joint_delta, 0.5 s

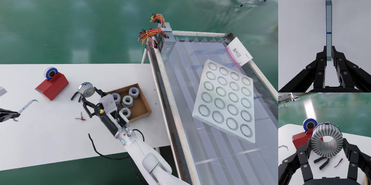R joints 22 -84 -37 69 177 23 100, 426 124 196, 78 61 -13, 59 -79 -15, 62. L joints -93 23 104 -53 61 44 -33, 370 468 77, 23 -13 -96, -53 -85 0, 10. Camera 147 -4 717, 46 -18 -87, -9 -98 15

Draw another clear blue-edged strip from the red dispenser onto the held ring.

R500499500496500504502483 L364438526392591583398495
